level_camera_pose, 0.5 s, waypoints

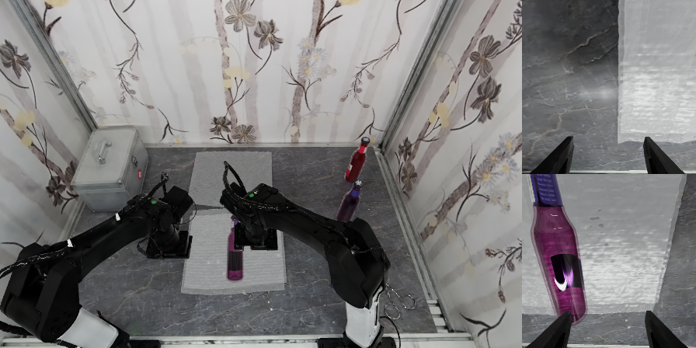R -9 787 372, -2 100 4, 100 2 1, 68. L -239 809 354, 0 100 0, 100 0 1, 65. Camera 891, 1 78 63, 100 -1 0
R498697343498600504600502501068 L440702339500600500600500501065

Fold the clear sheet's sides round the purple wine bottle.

R508703341500600499600500503062 L447705340500600500600500503065
